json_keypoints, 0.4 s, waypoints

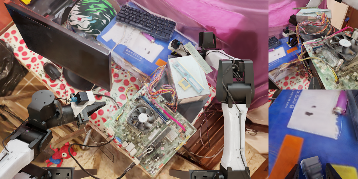R 539 -180 213, 26 71 -65, 93 -36 -2, 41. L 236 98 484, 36 -88 -32, -92 -38 1, 0. Camera 55 -10 1207, 31 1 -95, 2 -100 0
{"right": {"points": [506.8, -264.7, 291.0, 510.3, -168.5, 213.2, 566.8, -190.6, 212.1]}, "left": {"points": [193.4, 203.2, 522.2, 227.2, 94.2, 483.9, 245.7, 101.8, 483.7]}}

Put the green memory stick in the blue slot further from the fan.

{"right": {"points": [508.3, -272.2, 315.9, 512.5, -175.7, 238.3, 569.9, -198.9, 237.3]}, "left": {"points": [193.9, 203.4, 522.2, 227.2, 94.1, 484.0, 245.7, 101.7, 483.7]}}
